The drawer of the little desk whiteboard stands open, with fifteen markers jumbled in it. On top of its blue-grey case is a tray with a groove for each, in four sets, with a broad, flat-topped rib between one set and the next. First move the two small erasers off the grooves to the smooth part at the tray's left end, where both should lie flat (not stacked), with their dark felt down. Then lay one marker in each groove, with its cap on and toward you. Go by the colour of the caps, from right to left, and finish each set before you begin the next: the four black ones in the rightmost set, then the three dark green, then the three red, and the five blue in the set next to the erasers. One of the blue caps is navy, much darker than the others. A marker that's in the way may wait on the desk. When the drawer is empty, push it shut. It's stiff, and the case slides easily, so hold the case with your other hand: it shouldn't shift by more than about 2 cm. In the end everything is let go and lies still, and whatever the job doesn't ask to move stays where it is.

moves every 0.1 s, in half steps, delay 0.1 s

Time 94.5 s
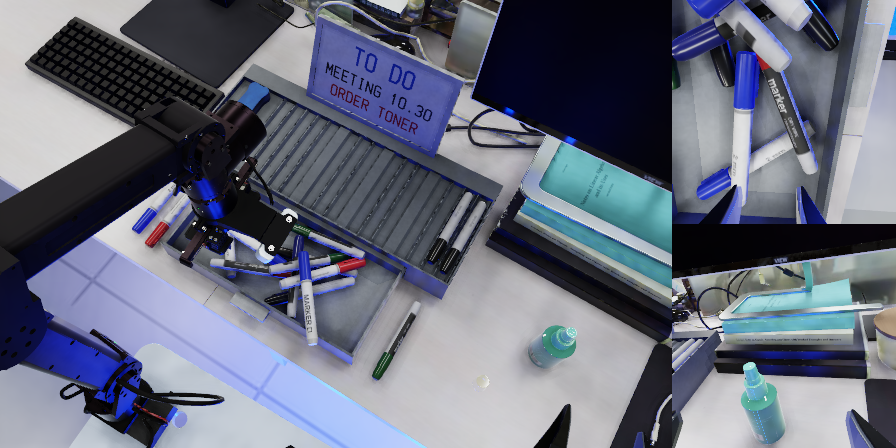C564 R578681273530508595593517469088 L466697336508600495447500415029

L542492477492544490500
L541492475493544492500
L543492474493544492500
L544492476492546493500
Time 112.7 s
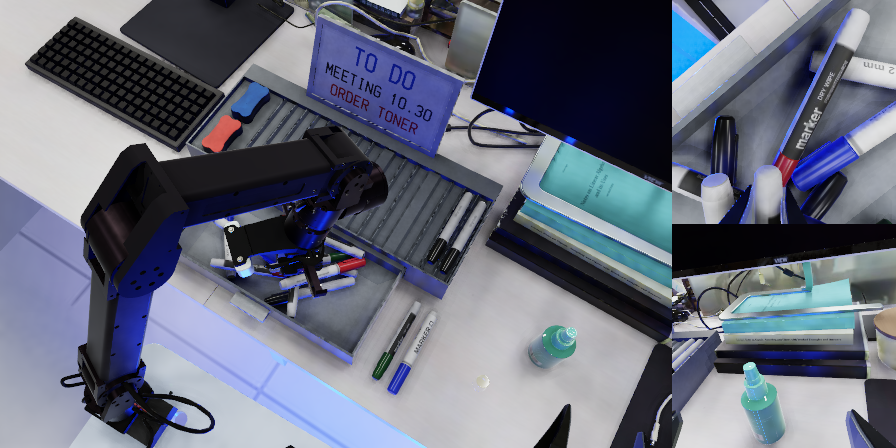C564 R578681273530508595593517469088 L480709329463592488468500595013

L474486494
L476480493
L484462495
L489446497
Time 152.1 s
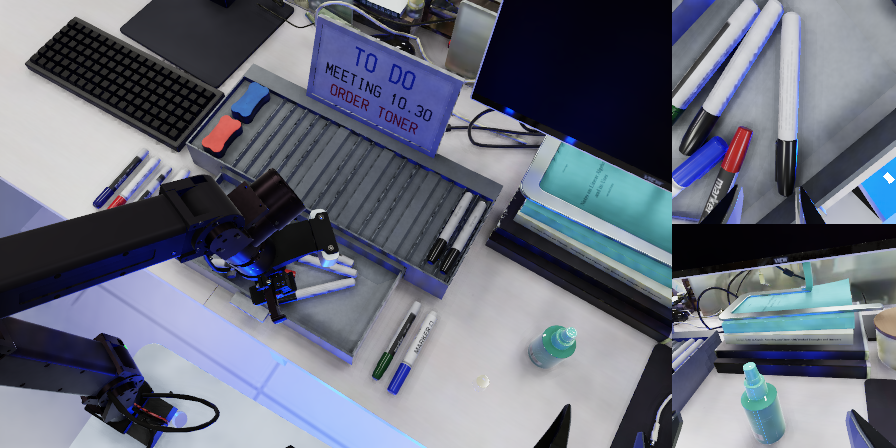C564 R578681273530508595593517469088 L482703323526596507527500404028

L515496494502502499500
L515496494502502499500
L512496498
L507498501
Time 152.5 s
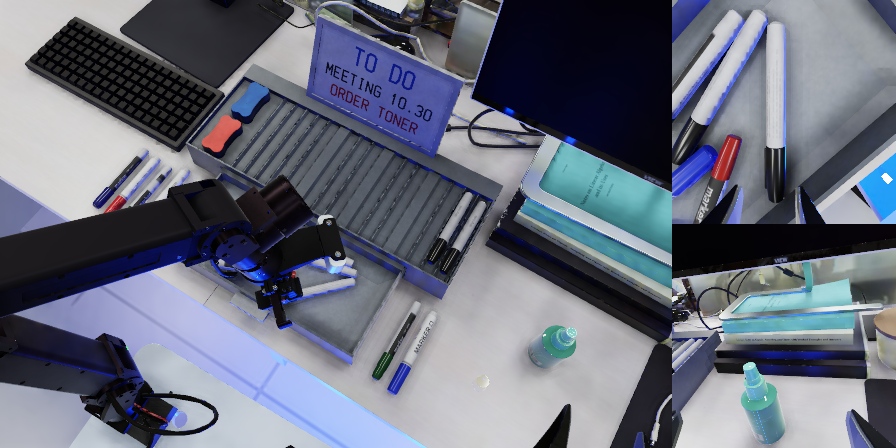C564 R578681273530508595593517469088 L484703321526596507525500403028

L504498503
L503498501
L503498501
L503498501
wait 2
L514518504
L524538507499502498500
L527552508
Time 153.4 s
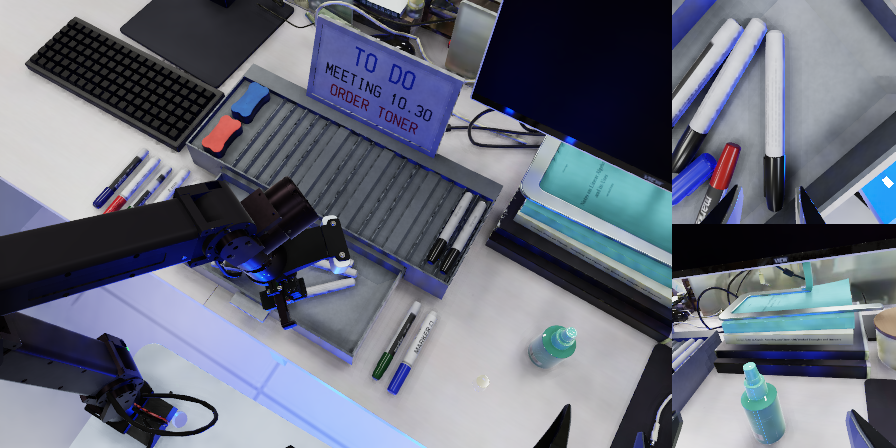C564 R578681273530508595593517469088 L486706322526596507525500403028

L523556505
L520546503
L514536501
L512526500
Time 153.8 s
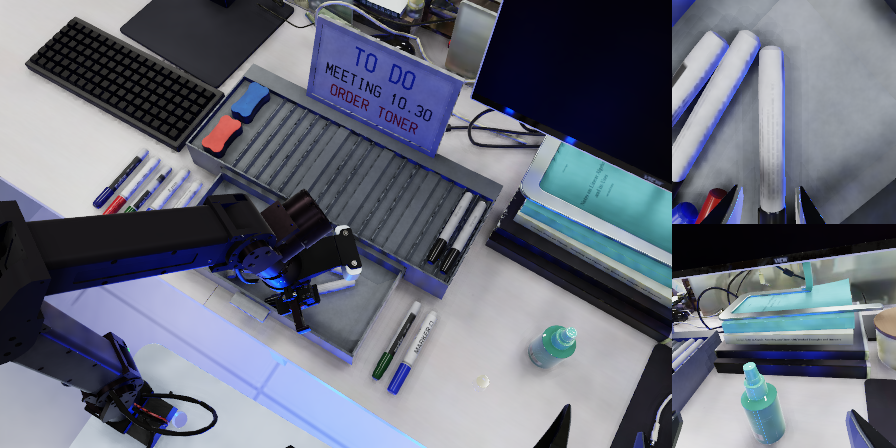C564 R578681273530508595593517469088 L489714323526596507525500403028

L507522501
L503512498499500498478
L501506497499500498478
L501502497500500500489
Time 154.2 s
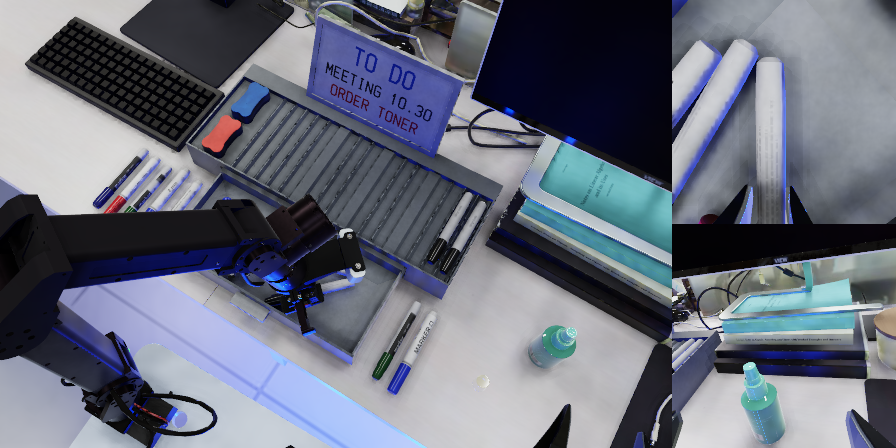C564 R578681273530508595593517469088 L491717324527596507525500403014

L498502497500500500493
L498502497498500501493
L497502499498500501493
L496480497
L496458497
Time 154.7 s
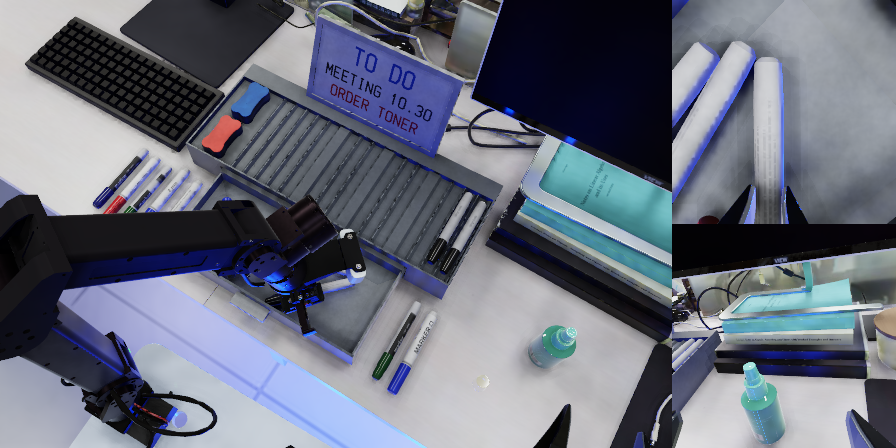C564 R578681273530508595593517469088 L491716323527596507525500403014

L507420501500496500490
L515396506499494498490
L527396512500486500490
L535410517498480501490
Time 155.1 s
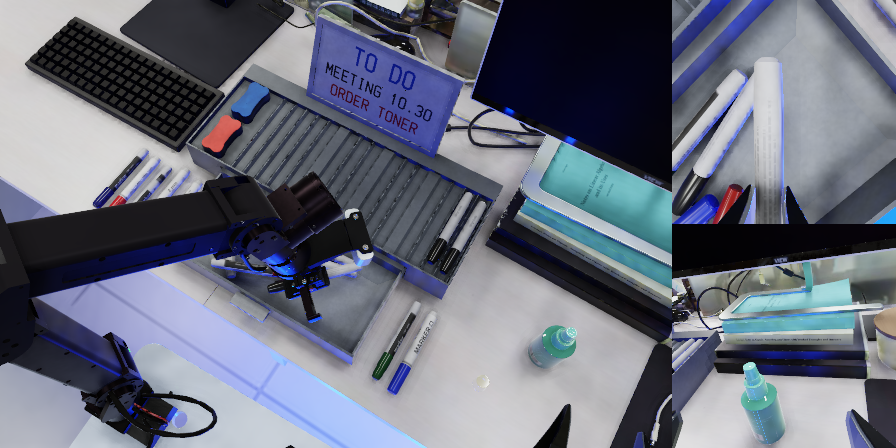C564 R578681273530508595593517469088 L495699325529595509529500404014

L521452509497484504490
L501486502497492504490
L494502497
hold
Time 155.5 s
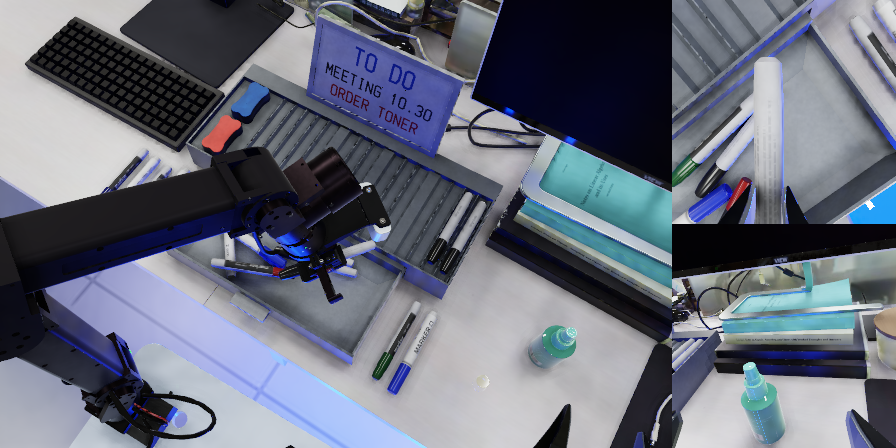C564 R578681273530508595593517469088 L498693326528596510535500406014

hold
hold
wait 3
L523500512502490499490
L545500523501480497490
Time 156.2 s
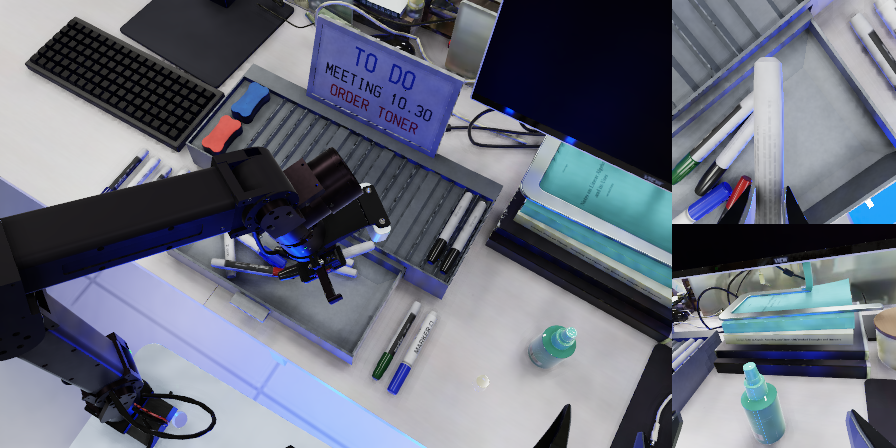C564 R578681273530508595593517469088 L499693327527596510536500407014

L563502531502470495490
L568502536502466495490
L564502533502468495490
L562502534503468496490
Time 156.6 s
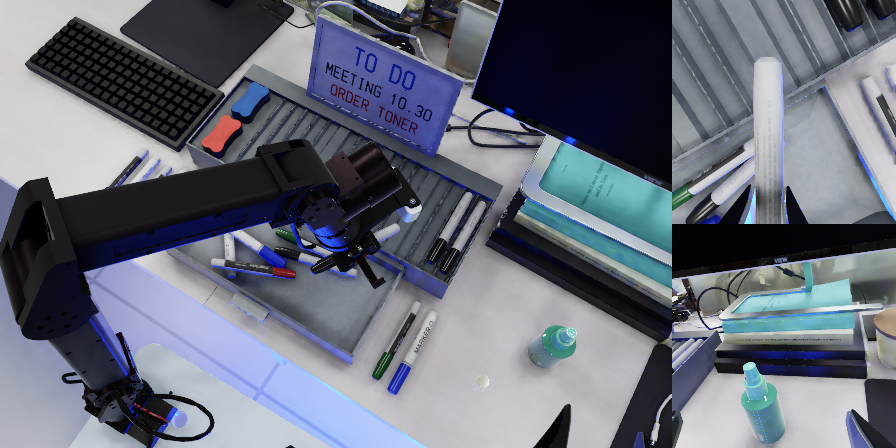C564 R578681273530508595593517469088 L509694332526595515550500414014

L565500535503468496490
L560502533501470497490
L559502532501468497490
L561502535502466499490
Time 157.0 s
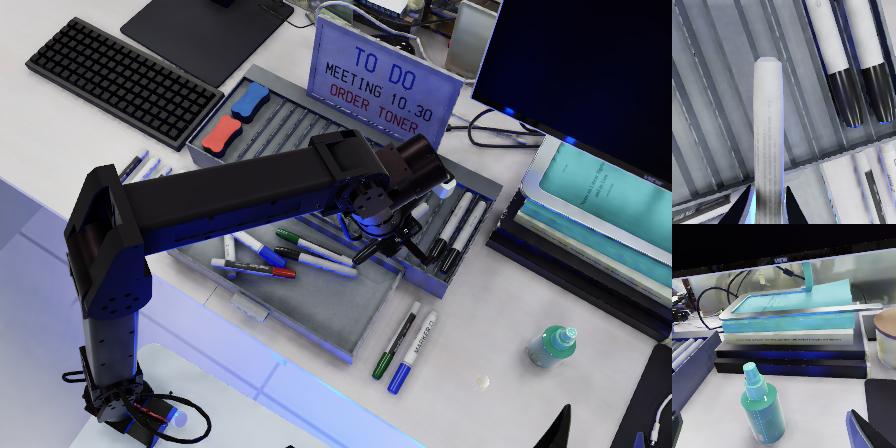C564 R578681273530508595593517469088 L523694339524595521567499426014

L558502530502468499490
L553508530502470499490
L550510529502470499490
L544510526502474499490
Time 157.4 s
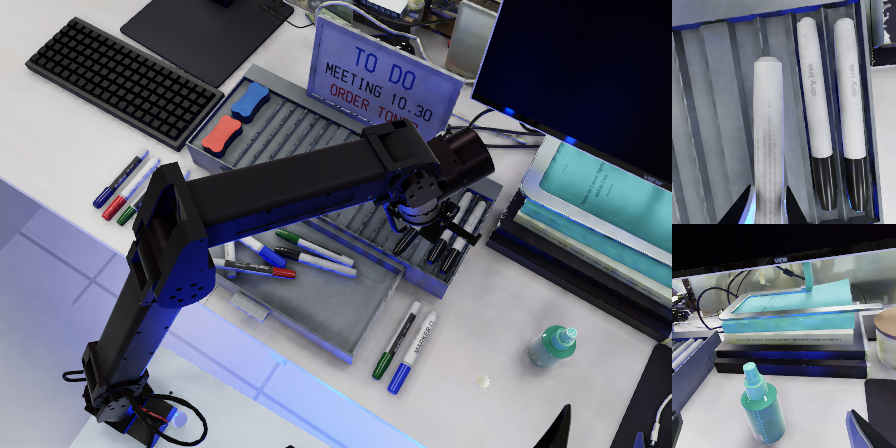C564 R578681273530508595593517469088 L535696345521594527580499440014

L525520516500482500490
L509526509501490502490
L504528507
L506522506
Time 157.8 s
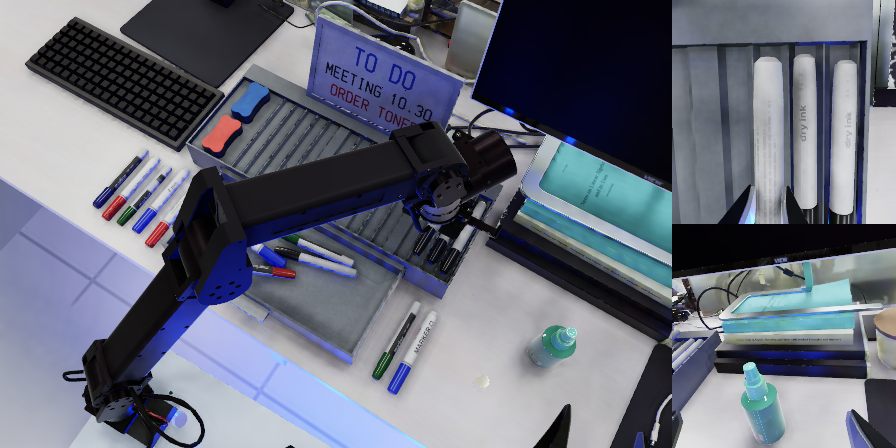C564 R578681273530508595593517469088 L539701347518594528585500447014

L506518506503498498490
L503516505
L502514503
L502512503
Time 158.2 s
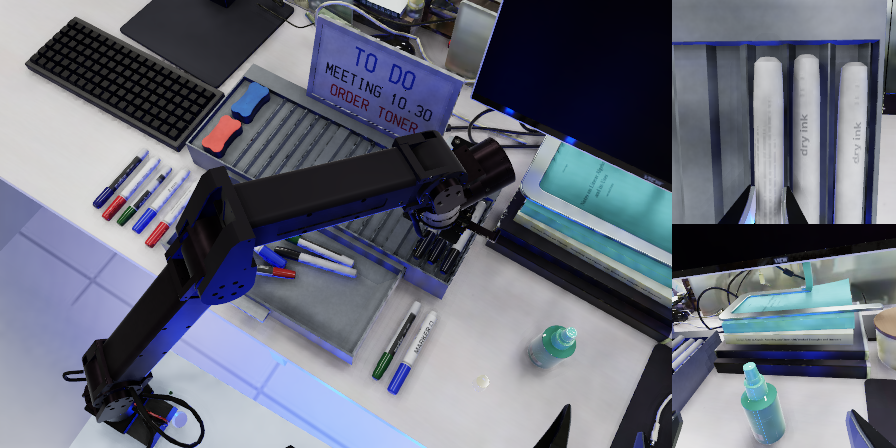C564 R578681273530508595593517469088 L539704347518594529585500447014

L500512504
L500508504
L498504505502498499514
L497502504501498502506
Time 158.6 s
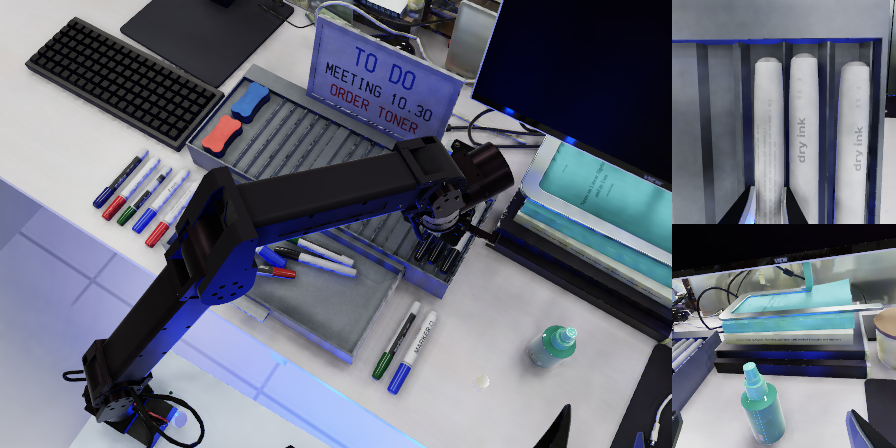C564 R578681273530508595593517469088 L540706347519594529585499447016

L497500504
L497500504
L497500504
hold
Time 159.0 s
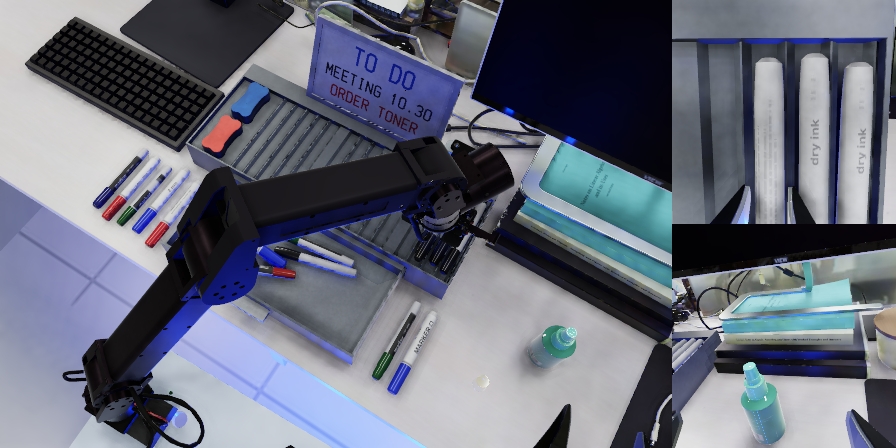C564 R578681273530508595593517469088 L540706347518594529585500448020

hold
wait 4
L493472495500504500500
L487444489
L467446486498522501509
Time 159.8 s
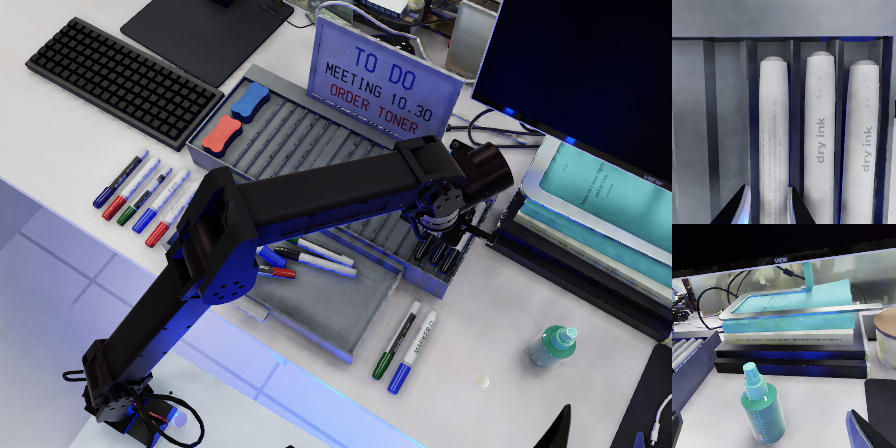C564 R578681273530508595593517469088 L538703347517594529585501448020

L452462483497538499509
L443486484495546503506
L448492488497548502500
L451490486497550502500
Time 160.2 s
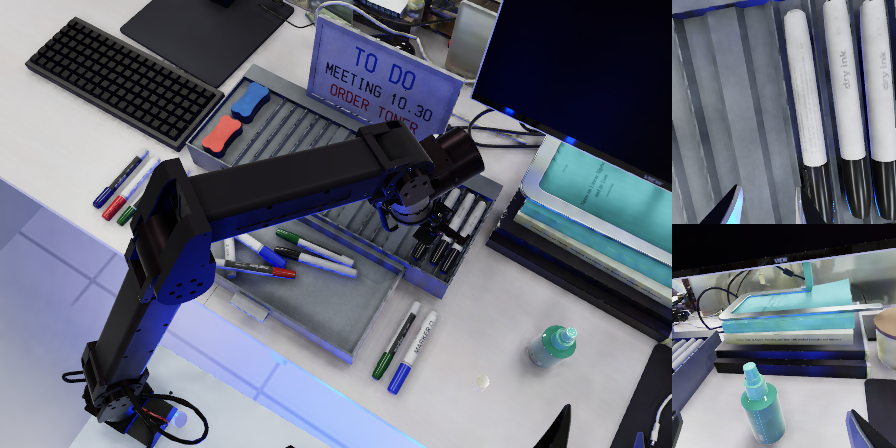C564 R578681273530508595593517469088 L528699345520595523573501432028

L449490487497550502500
L449492487497550502500
L448494485498550501500
L448496485498552501500
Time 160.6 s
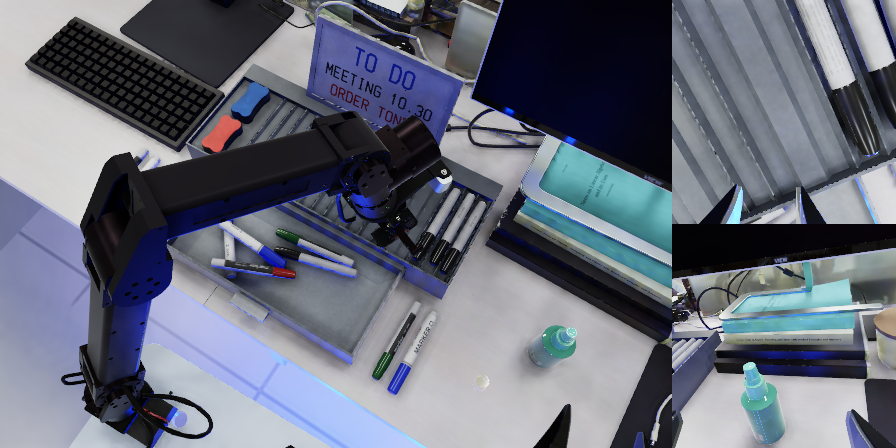C564 R578681273530508595593517469088 L516698343522597513549501413028

L448498485497552502500
L447504483497552504500
L444508481497552504500
L444510481497550504500
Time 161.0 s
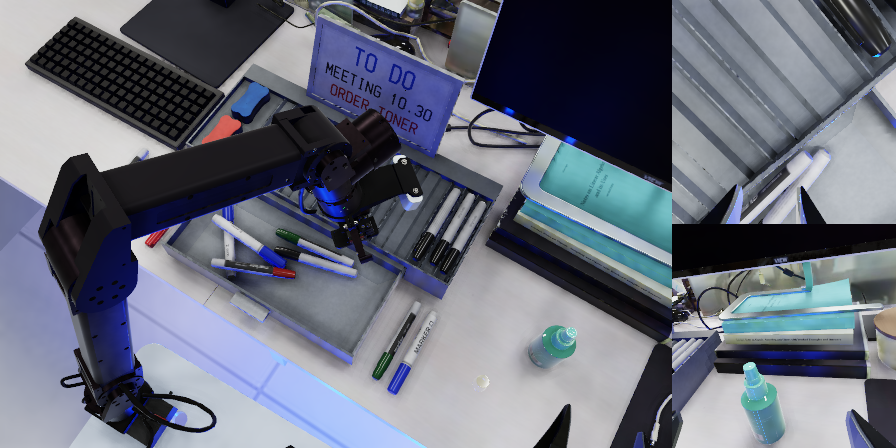C564 R578681273530508595593517469088 L505699341521598506521501402028

L445510483497550504500
L449510482497548504500
L455508484499544503500
L467506486498536501500
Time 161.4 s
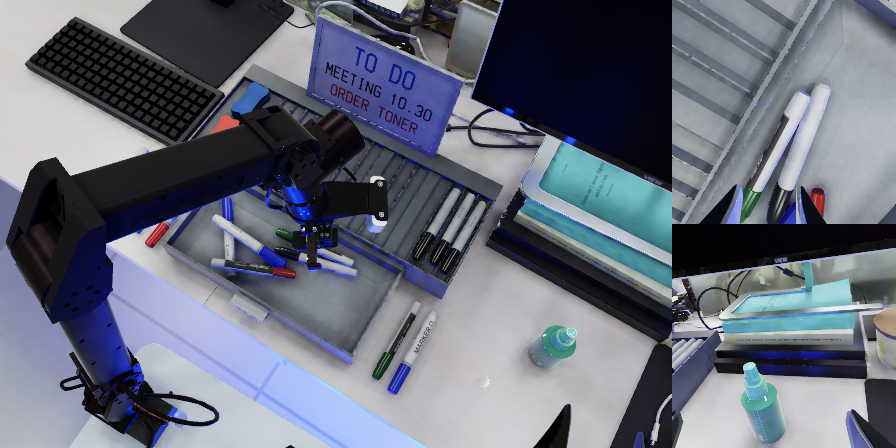C564 R578681273530508595593517469088 L494701339518598500495501400028

L474504487497530499500
L479504487497524499500
L482502487497520499500
L487502489497518499500
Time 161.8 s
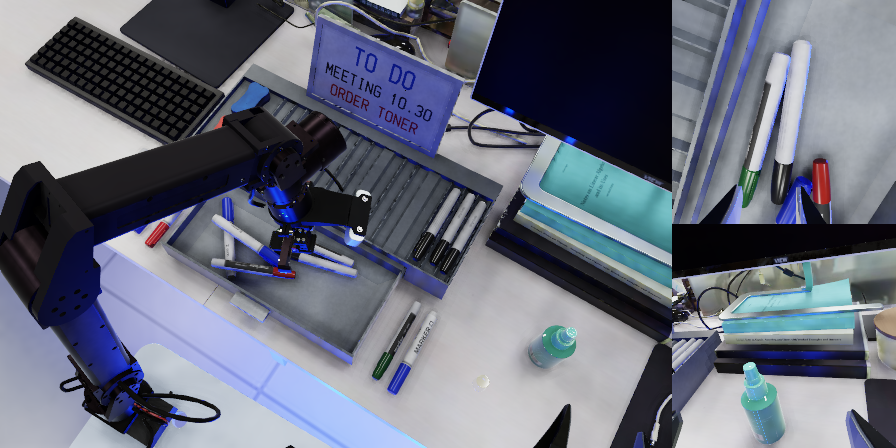C564 R578681273530508595593517469088 L489702338516599498480501402028

L490500490496512497500
L491500489496512497500
L490500490496512497500
L489502488497514499500
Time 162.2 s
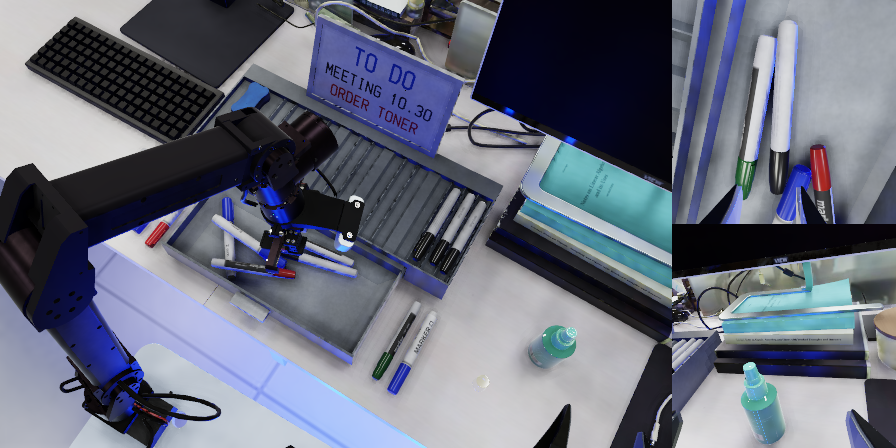C564 R578681273530508595593517469088 L487703338515599497474501403028

L491502489496512497500
L498500492496508497500
L502498492496504497500
L504498491
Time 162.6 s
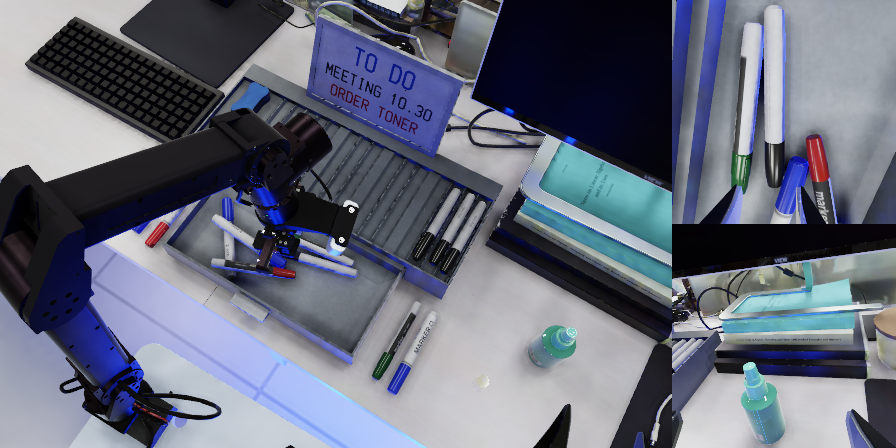C564 R578681273530508595593517469088 L485703338514599496470500405028

L505498493
L505498493
L503498494
L503498496
